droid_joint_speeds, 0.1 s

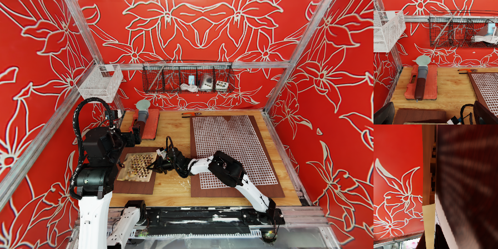R joints 61 139 86 38 -33 85, 228 280 70, -7 97 -22, -2 -22 -97, 4. L joints 1 46 77 -46 0 0, 248 305 413, 96 0 -27, 0 -100 0, 89. Camera -136 63 872, 65 1 -76, 0 -100 -1

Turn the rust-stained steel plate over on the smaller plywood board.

[0.02, 0.00, -0.01, 0.02, 0.00, 0.00, 1.00, 0.00, 0.00, 0.00, 0.00, 0.00, 0.00, 0.07]
